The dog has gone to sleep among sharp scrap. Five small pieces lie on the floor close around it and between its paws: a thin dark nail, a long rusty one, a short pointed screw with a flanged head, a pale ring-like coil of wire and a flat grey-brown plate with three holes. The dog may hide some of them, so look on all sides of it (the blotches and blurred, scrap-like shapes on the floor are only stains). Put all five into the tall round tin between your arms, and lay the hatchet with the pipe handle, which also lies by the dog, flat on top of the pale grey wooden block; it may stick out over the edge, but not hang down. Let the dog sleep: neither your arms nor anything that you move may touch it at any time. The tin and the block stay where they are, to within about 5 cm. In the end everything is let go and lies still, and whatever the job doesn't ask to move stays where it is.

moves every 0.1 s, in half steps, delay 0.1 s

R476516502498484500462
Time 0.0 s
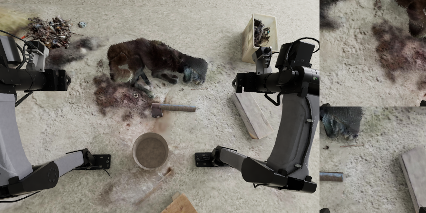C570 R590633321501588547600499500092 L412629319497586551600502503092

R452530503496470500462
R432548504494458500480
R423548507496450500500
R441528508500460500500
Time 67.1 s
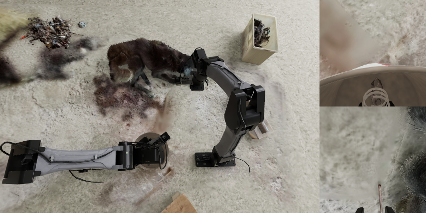C570 R555694348497599510499490599023 L505686266541586531559501419021

R514500507 L514518499504506496500
R514498503 L514514499504506496500
R514500501 L514514499504506498500
R514500501 L512516499504506498500
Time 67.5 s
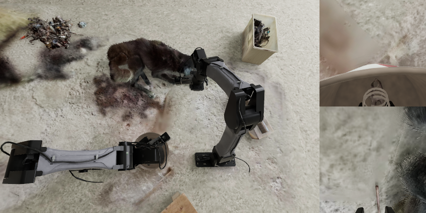C570 R555695349497599511499489599023 L505687266542586531558501419021

R514500501 L512516499504506498500
R514500501 L512514499504506498500
R514500501 L512514499504506498500
R514500501 L512514499504506498500
R514500501 L512514499504506498500
R514500501 L512514499504506498500
R512500499 L510514499504506498500
R508498501 L506508500
R502496500 L506502500
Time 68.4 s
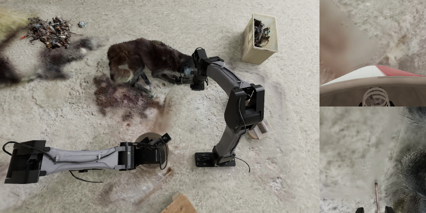C570 R557695349498599511499489599023 L506689266542585531557502418021

R502496500 L504500502
R500496500
R500496500
R500496500
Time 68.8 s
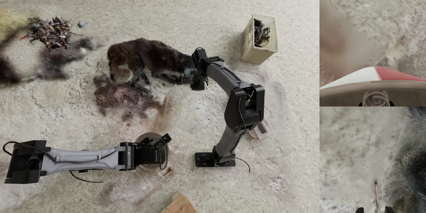C570 R557695349499599511499489599023 L507688266543585531556502417021

R500496500
R500496500
R500496500
R500496500
R500496500
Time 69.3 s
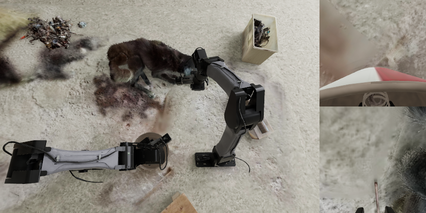C570 R557695349499599511499489599023 L507689266543585531556502417021

R500496500
R500496500
R502506504500502500500 L500500500500500500516
R505516508500506500500 L500500500498500500516
R505528510500508500500 L500500500498500500510
R505532512500508500500
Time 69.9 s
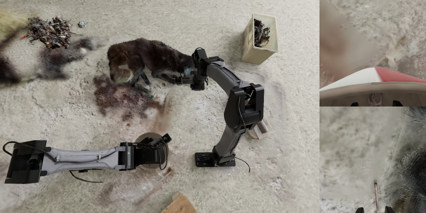C570 R557696349499599510499490599023 L507689266543585531556502417036

R503534512502508500500
R501534512502510502500
R501536510504510502500
R502540504502508502500
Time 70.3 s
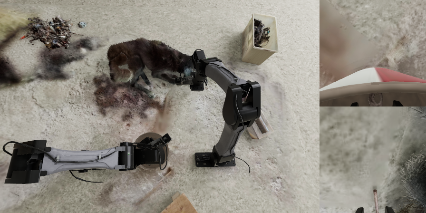C570 R558700350500600509500491600023 L507689266543585531556502417036

R502544492498506500500
R503548482494506500500
R505544478492506499500
R505540478492506499500
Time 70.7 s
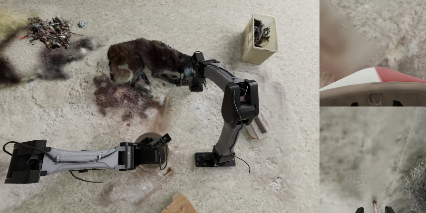C570 R558705350500600508501492600023 L507689266543585531556502417036

R503534478492506499500
R503532478492506499500
R503534478492506499495
R503534478492506499495
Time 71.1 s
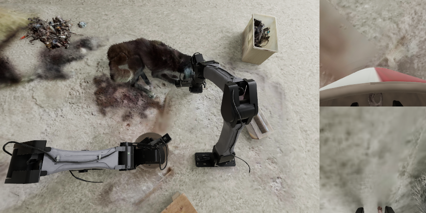C570 R558706349500600507501493600022 L507689266543585531556502417036

R503534478492506499490
R503534480492506499491
R503534480494504500493
R503534482494504500495
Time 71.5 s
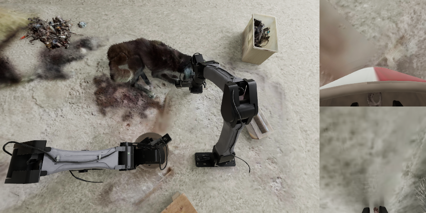C570 R558706349500600506501494600010 L507689266543585530555501417036

R503534484494504500495
R503534484494504500495
R500508498502504500500
R497486510508504502500
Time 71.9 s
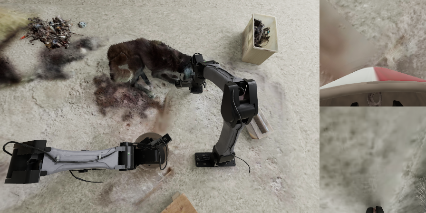C570 R558707349501600506501494600004 L507689266543585530555501417036

R497484510510504503500
R495464510510504503500
R495450512510504503505
R495438512512504503500
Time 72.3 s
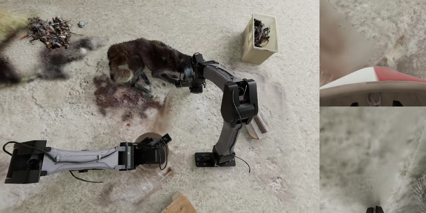C570 R558706350501600507501493600004 L507689266543585530555501417036

R495432510510504503500
R498434500508504502500
R498440496506504502500
R499446492
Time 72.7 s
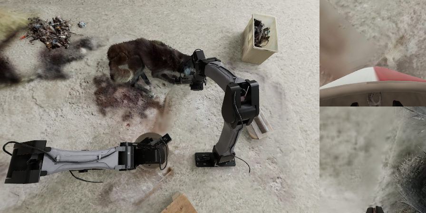C570 R558701352500599510501490599004 L507689266543585530555501417036

R498448494
R498448494
R498448494
R498450494
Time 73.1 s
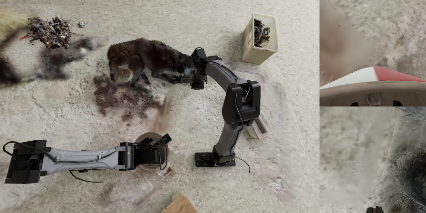C570 R558698352500600510501490600004 L507689266543585530555501417036

R498456494504504502500
R498460494504504502500
R498464494504504502500
R498466496506504502500
